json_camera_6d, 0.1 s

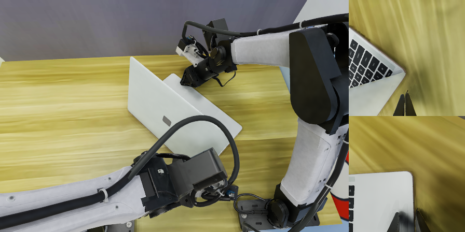R 37 -118 698, -56 19 81, 67 -47 58, 18. L 45 156 530, 31 19 93, -18 97 -14, 0. Camera 590, 3 -44 -90
{"right": {"position": [0.037, -0.118, 0.698], "rotation": [-0.487, -0.862, -0.138, 0.669, -0.470, 0.576], "gripper": 0.018}, "left": {"position": [0.045, 0.156, 0.530], "rotation": [0.934, 0.128, -0.333, -0.184, 0.973, -0.140], "gripper": 0.000}}

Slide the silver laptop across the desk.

{"right": {"position": [0.014, -0.099, 0.696], "rotation": [-0.528, -0.840, -0.123, 0.595, -0.469, 0.653], "gripper": 0.017}, "left": {"position": [0.045, 0.156, 0.530], "rotation": [0.934, 0.128, -0.333, -0.183, 0.973, -0.141], "gripper": 0.000}}
